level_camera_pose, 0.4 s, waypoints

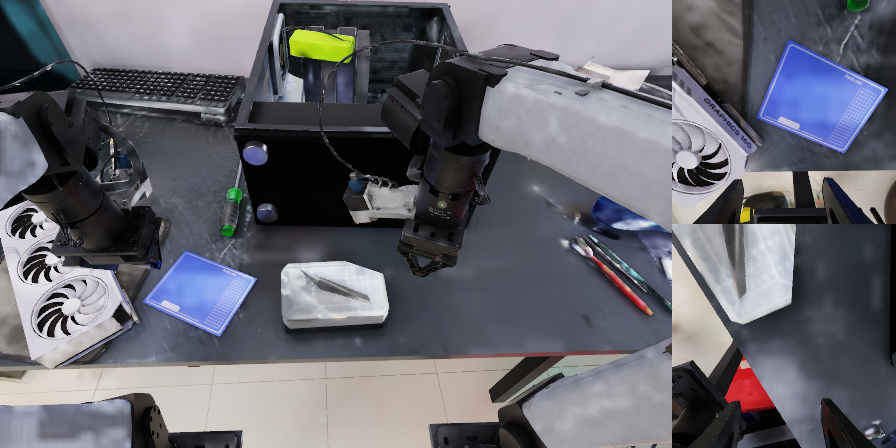R 124 414 290, 0 100 0, 34 0 94, 56. L -273 436 287, 0 99 12, 100 0 3, 57. Camera 564, 1 77 63, 100 -1 0
R531603323500600500534500594056 L432609322500599512600500503057

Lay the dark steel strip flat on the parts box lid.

R536602322501600499534501594058
